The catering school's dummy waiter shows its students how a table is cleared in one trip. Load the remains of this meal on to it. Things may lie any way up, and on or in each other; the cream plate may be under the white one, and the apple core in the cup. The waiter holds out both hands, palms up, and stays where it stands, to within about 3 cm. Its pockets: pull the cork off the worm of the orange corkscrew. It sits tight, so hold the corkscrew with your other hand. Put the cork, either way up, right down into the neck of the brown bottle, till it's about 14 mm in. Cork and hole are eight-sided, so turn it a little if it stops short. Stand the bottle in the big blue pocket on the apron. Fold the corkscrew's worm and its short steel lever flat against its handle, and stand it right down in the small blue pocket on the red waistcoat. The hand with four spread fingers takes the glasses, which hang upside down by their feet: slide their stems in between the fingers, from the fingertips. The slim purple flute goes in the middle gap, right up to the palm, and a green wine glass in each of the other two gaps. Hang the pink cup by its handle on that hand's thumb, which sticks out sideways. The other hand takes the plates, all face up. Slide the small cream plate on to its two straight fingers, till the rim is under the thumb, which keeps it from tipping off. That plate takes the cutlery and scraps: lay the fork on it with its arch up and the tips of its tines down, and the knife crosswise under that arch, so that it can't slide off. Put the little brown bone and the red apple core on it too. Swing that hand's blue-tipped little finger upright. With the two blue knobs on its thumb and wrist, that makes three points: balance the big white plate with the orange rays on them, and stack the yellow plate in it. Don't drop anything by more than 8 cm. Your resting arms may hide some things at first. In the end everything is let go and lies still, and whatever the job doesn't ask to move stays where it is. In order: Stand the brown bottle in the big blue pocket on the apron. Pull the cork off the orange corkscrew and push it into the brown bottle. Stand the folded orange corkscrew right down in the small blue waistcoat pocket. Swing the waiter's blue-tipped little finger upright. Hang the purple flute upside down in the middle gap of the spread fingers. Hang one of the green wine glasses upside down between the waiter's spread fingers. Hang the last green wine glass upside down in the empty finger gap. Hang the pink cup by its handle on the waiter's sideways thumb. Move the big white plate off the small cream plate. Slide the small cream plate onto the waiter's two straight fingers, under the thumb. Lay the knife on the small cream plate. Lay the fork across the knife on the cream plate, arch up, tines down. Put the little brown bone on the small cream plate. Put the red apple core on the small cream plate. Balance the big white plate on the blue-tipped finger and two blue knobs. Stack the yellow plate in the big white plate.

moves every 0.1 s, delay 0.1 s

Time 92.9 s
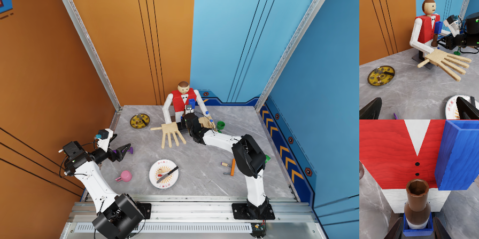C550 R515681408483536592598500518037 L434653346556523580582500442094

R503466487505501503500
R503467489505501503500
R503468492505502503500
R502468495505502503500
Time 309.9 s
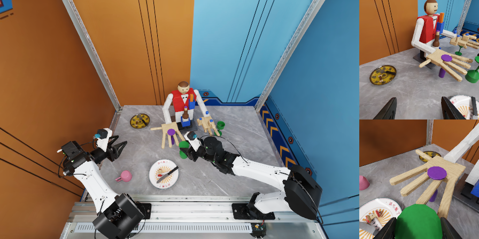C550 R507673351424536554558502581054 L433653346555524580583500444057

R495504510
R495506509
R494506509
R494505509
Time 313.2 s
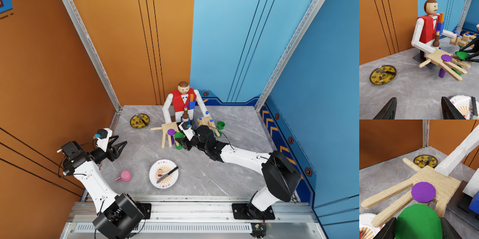C550 R501675366424536554559503581054 L433653346555524580583500444057

R499502500
R500506500
R500507500
R500511499
R501514498
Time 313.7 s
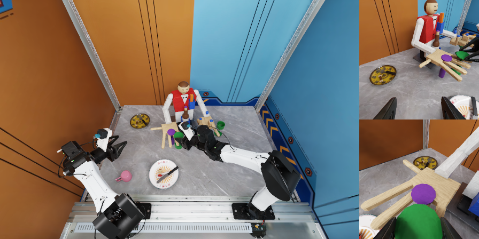C550 R500674367423534554558503581054 L433653346555524580583500444057

R502515498
R503519497
R504522496
R504523496498500497490
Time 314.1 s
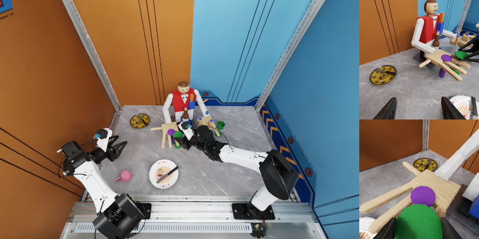C550 R499674368423533555558502581054 L433653346555524580583500444057

R504520496498500497490
R504516496498500498490
R504514496
R504514496497500498490
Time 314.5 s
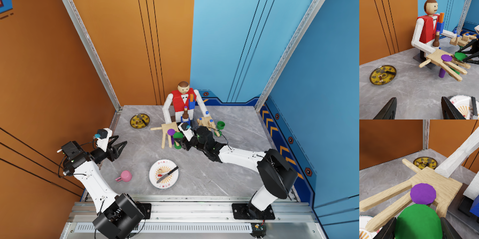C550 R499676368423533555558502581054 L433653346555524580583500444057

R504515495497500498490
R504516496497500497490
R504515496497500497490
R504516495497500497490
R505515496497500497490
R504516496497500497490
R504516496497500497490
R504515496497500497490
R504516496497500497490
R504515495497500497490
R505515496497500497490
R504515496497500497490
R504515495497500497490
R504515495497500498490
R504515496497501498490
R504515496497501498490
R505516495497500497490
R505516495497500497490
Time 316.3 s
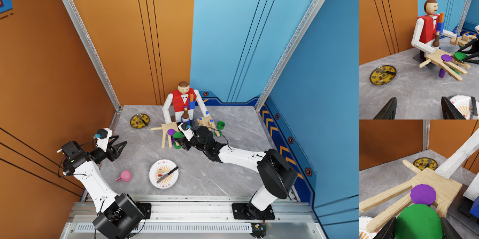C550 R499676368423532554558502581054 L433653346555524580583500444057

R505516495497501497490
R505516495497501497490
R505516495497501497490
R502508497498500498490
R500499499500500500490
R499498499500500500514
R499499500500500500511
R499499500500500500510
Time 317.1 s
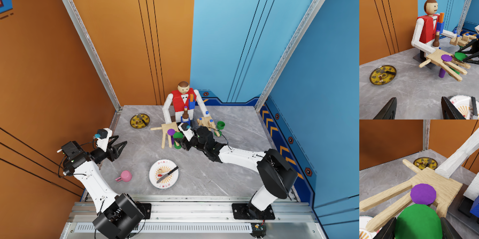C550 R499676368423532554558502581060 L433653346555524580583500444057

hold
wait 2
R507496494
R514493489
R515493489
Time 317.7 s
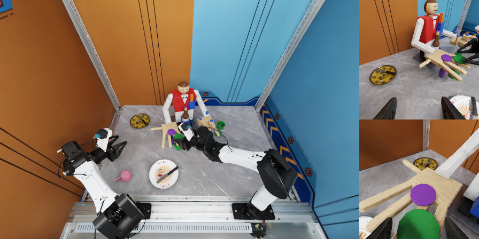C550 R499676367422532554558502581065 L433653346555524580583500444057

R519494486
R519498487
R520503486497500497500
R518504487497500497500
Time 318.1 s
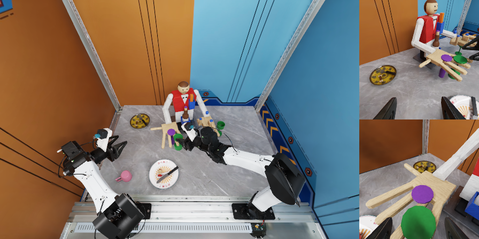C550 R503671365422530555558501581065 L433653346555524580583500444057

R516504488497500497500
R514506488498500498500
R514507489497500497500
R514507489497500497500
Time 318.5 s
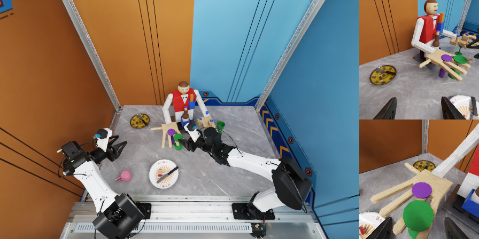C550 R506670363422530556559501581065 L433653346555524580583500444057

R513505490498500498500
R512506491
R509508492498499498500
R507508494498499498500
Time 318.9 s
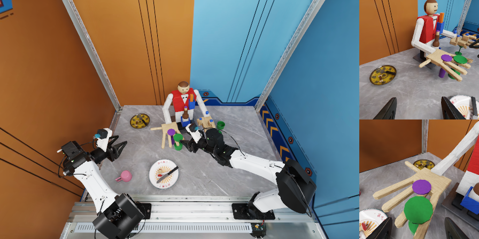C550 R508669361423530556559501581065 L433653346555524580583500444057

R506507494498499498500
R506507494498500498500
R507507495498500498500
R507507495498500498500
R507507495498500498500
R506507494498500498500
R506507494498500498500
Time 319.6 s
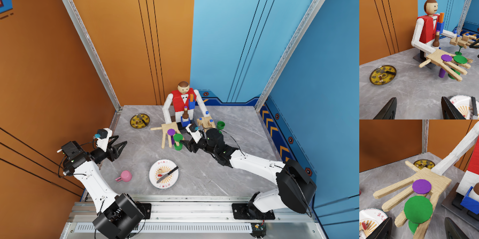C550 R508670361422530555558501581065 L433653346555524580583500444057

R506506495
R505505496
R505505496
R504505496
R504505497
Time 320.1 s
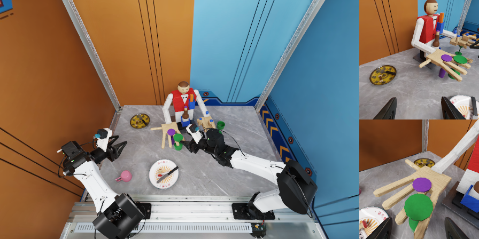C550 R509670361423531555559501581065 L433653346555524580583500444057

R504504497
R503503498
R503503498
R502503498
R502503497
R502503498
R502503498
R502503498
R502503498
R502503498
R502502498
R502501498
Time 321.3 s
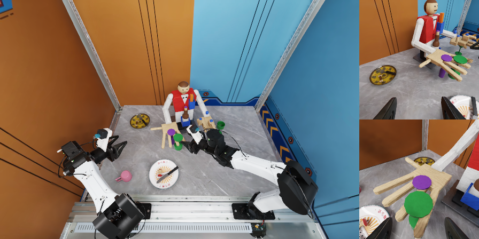C550 R509671360423532555559501581065 L433653346555524580583500444057

hold
hold
hold
hold
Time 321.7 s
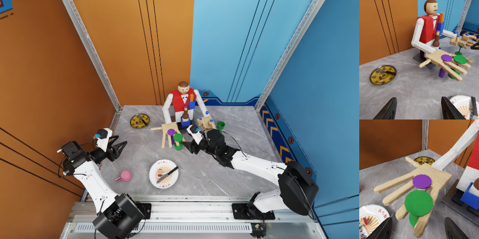C550 R510671360423532555559501581065 L433653346555524580583500444057

R513494503499501500500
R526486506499502500500
R536480509500503500500
R525485505
R523489500499500499500
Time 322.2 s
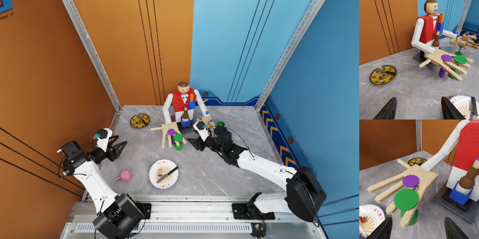C550 R519666363425531559562501578065 L433653346555524580583500444057

R526492498498500498500
R533487497498501498500
R525488498
R523490494499501499514
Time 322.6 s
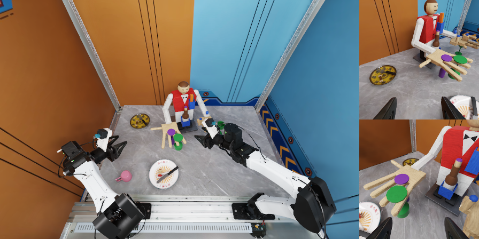C550 R529661364427531561565501576065 L433653346555524580583500444057

R526492493498501498513
R534488492498502498507
R526491494
R525493493499501499500
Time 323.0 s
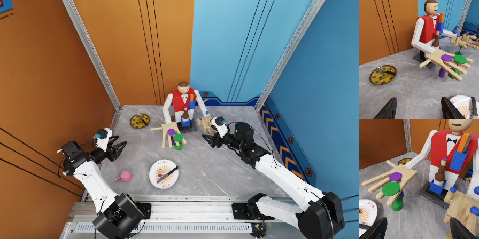C550 R539657362430531564568500573078 L433653346555524580583500444057

R527495493499502498500
R536493493499504498500
R526494494499503498500
R524500501498503498500
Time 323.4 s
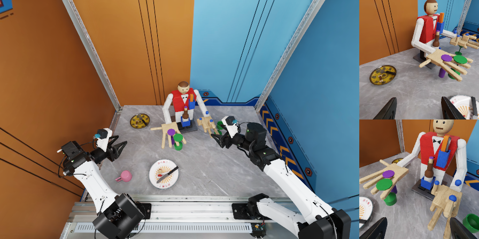C550 R550653360434531569572499569078 L433653346555524580583500444057

R526504509497504497500
R534504515497506496500
R534505522497506496500
R528507527498505496500
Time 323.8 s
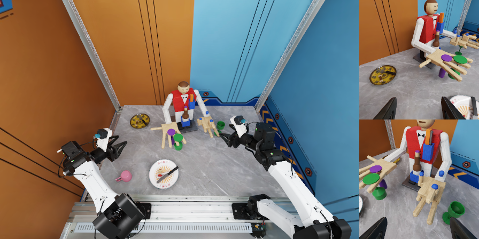C550 R562655363441534573577498563078 L433653346555524580583500444057

R524509531498504497500
R514505522
R512504525500501499500
R511503529502501499500
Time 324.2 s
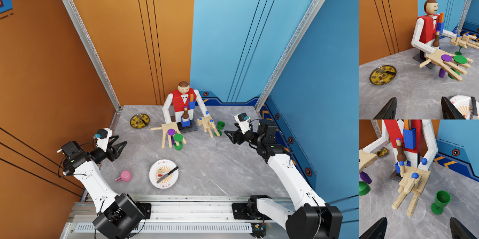C550 R570661369447541574581500558078 L433653346555524580583500444057

R515509536501502498500
R511505528
R508507527502501499500
R507509529503501499500
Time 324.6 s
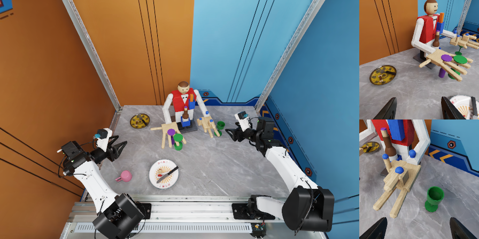C550 R575668376450545574583501556078 L433653346555524580583500444057

R510517535502501499500
R508512528
R505513526502500499500
R502514527503500499500
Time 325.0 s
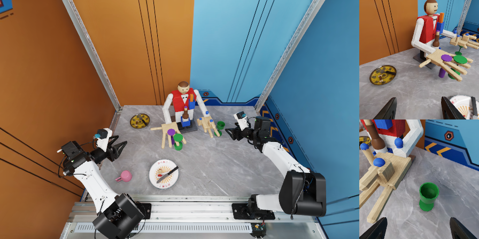C550 R578676383452548573584502554078 L433653346555524580583500444057

R502521529
R502519524
R501515520502500499500
R500513516
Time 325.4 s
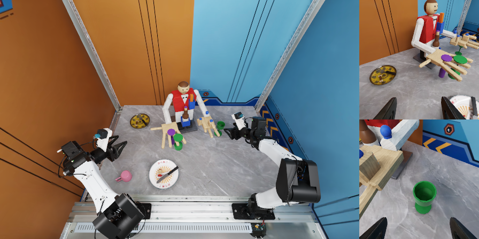C550 R578684388452549573584502554078 L433653346555524580583500444057

R500516515
R499518513500501499500
R499518510
R499517508
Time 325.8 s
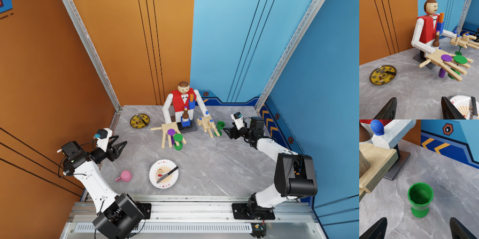C550 R579687391452548573584501554078 L433653346555524580583500444057

R499517507
R499517507498500500500
R499516507
R498516507
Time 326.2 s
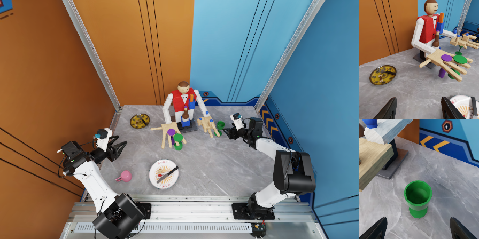C550 R579690392453549574584501554078 L433653346555524580583500444057

R498512506
R498508505
R498507504
R498507504
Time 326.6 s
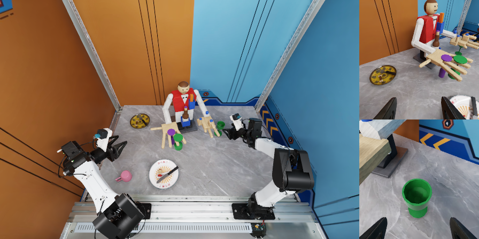C550 R579692393453549573584501554078 L433653346555524580583500444057

R498507504
R498508503
R498508503
R498508503
R498508503
R498508503
R498507503
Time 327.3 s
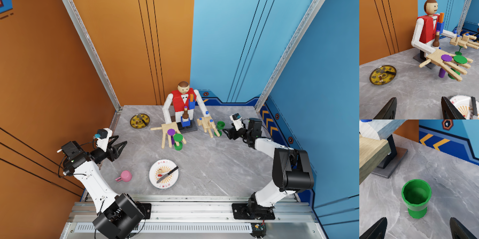C550 R579692393453549573584501554078 L433653346555524580583500444057

R498504502
R499500502
R499498502
R499498502
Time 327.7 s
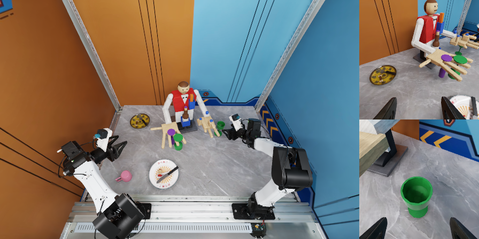C550 R579694394453550573584502554078 L433653346555524580583500444057

R499499502
R499499502
R499499502
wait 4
R500498501
R500498501
R500498501
R493503508500503500500
R487507513500505500500
R487507513500505500500
R491504516501504501500
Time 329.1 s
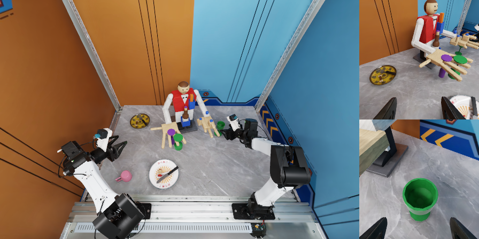C550 R575697395454551572585502553078 L433653346555524580583500444057

R497499518503504501500
R497498519503503501500
R498496514502503501500
R497495512
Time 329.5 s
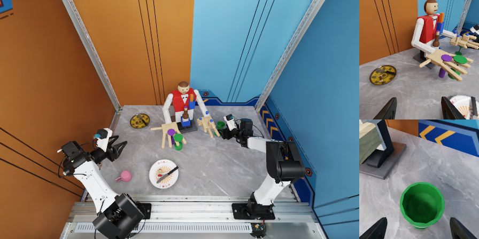C550 R573700398455552573586502551078 L433653346555524580583500444057

R497495511
R497497512
R497499512
R497499511
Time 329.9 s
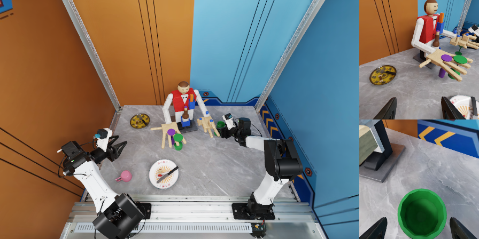C550 R572701401456551574586502550078 L433653346555524580583500444057

R497497511
R499495508502501500460
R500494506502501500460
R500494505502501500460
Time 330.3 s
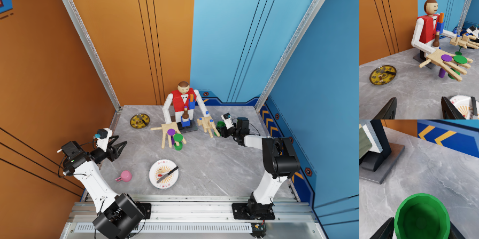C550 R571702402456551574587502550055 L433653346555524580583500444057

R500494505502500501460
R500494504502500501460
R500494504502500501460
R500494504
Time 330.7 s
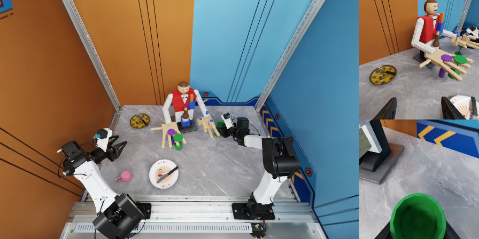C550 R571702403457551574587502550052 L433653346555524580583500444057

R500494504
R500494504
R500494504
R500494504
R500496503
R500498501
hold
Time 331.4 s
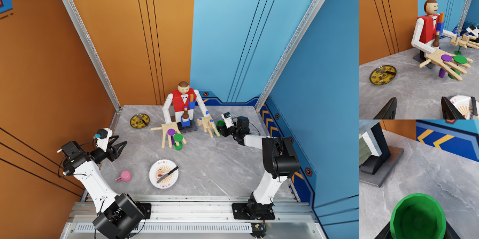C550 R571700404456550575587501550052 L433653346555524580583500444057

hold
R500487500 L512495498505504505500
R500474500 L523490496510508509500
R505466489496502503490 L530488494514511511500
R510461476493504505490 L529488493515511511500
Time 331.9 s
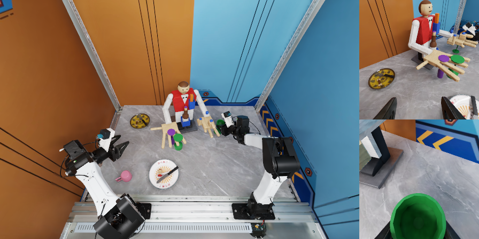C550 R571698405456550575587502550052 L437651345558523578579507440057

R511463470493505506490 L521491496513509509500
R513472463490506509490 L519492497513508508500
R513485456486506510490 L519492497513508508500
R512496449483505512490 L520491496513509508500
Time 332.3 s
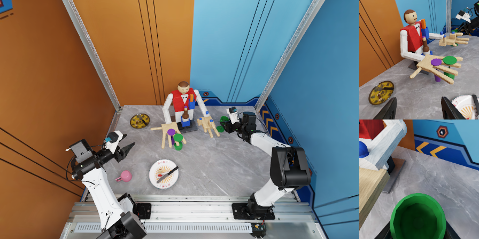C550 R574685399457549576589508545052 L445649344563519575571523434057

R508500444481504513490 L521490496514509508520
R504500442481504514490 L521491496514509508520
R501501444482503514490 L520492496513509507511
R498502443482502515490 L520490496514509507500
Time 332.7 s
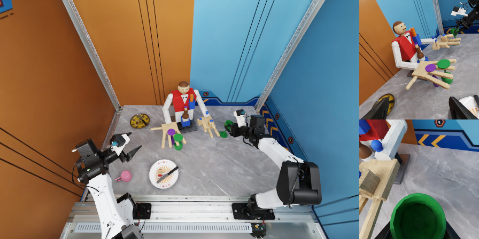C550 R577681386455553572589524538052 L452647342570515570562537431076

R496503443482501516490 L520491496514509508500
R494505447483501515490 L518493496513508507500
R490505446482500517490 L518492496514509508500
R486504445482500518490 L519493496515509508500
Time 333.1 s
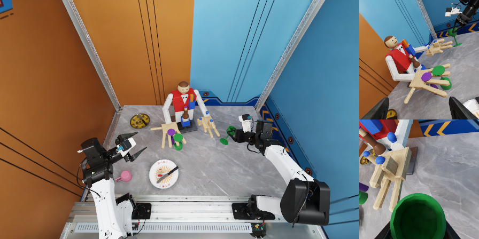C550 R577678373449554567586540533052 L459644340577511563551550430076

R487505452484500516490 L517494497514507507500
R484503452483499517490 L518495497515508508500
R482501451482498519490 L519494497517508508500
R485503458484498516490 L514494499514505507500
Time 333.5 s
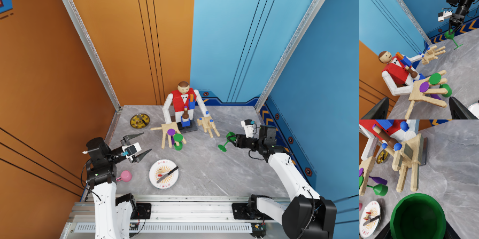C550 R573676361441553561579556527052 L467642337584508554539562431076

R481500457483498518490 L516495499516505507500
R477497457481497519490 L518494500518506508500
R471492455478496521490 L524495498521509509500
R467487456477495522490 L525495499523509509500
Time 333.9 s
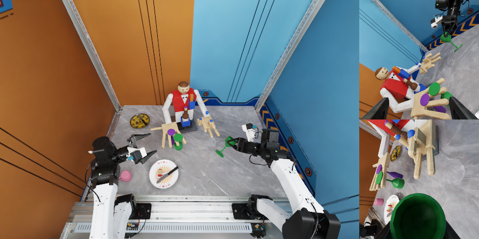C550 R568673352433549555568570520052 L474641335590506544527573437076

R464481462477493522490 L524496502523508508500
R464474470477493521490 L523497504522507508500
R473476479483495516490 L515498506518504506500
R473473486484495514490 L514498506517503505500
